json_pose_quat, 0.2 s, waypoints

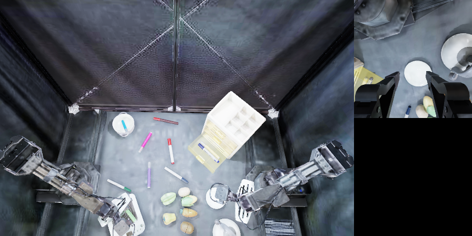R -82 -284 193, 11 -10 -99, -95 27 -13, 41. L -121 208 88, -3 -31 -95, 67 -71 21, 13. Camera -171 4 1134, 44 -2 -90, 2 -100 3
{"right": {"position": [-0.082, -0.284, 0.193], "rotation": [0.014, -0.602, 0.795, -0.074], "gripper": 0.041}, "left": {"position": [-0.121, 0.208, 0.088], "rotation": [0.140, 0.922, 0.354, -0.071], "gripper": 0.013}}

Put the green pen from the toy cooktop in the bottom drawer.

{"right": {"rotation": [0.014, -0.601, 0.796, -0.074], "gripper": 0.042}, "left": {"position": [-0.117, 0.194, 0.100], "rotation": [0.171, 0.918, 0.350, -0.074], "gripper": 0.000}}
